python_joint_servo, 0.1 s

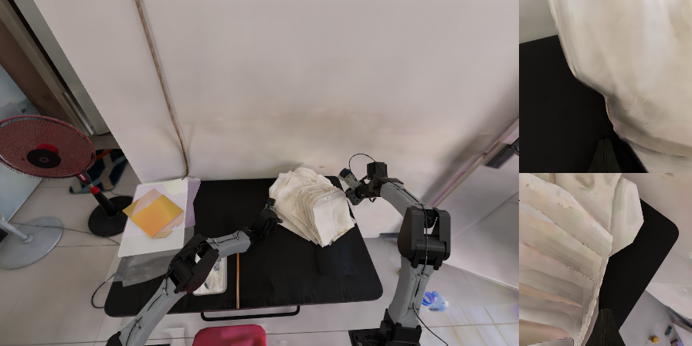R joints -9 122 96 -35 -21 -42, 523 -410 100, 51 29 -81, 60 -80 9, 2. L joints -48 154 112 10 -23 -11, 498 -72 13, 82 -32 -48, -39 -92 -4, 2. Camera -74 16 894, 69 -5 -73, -6 -100 1
right.servo_j([-0.152, 2.135, 1.677, -0.604, -0.375, -0.728])
right.gripper.move(0.002)
left.servo_j([-0.845, 2.680, 1.961, 0.171, -0.406, -0.196])
left.gripper.move(0.002)

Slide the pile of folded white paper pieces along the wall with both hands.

right.servo_j([-0.049, 2.129, 1.605, -0.563, -0.383, -0.617])
right.gripper.move(0.001)
left.servo_j([-0.803, 2.512, 1.729, 0.292, -0.313, -0.166])
left.gripper.move(0.003)
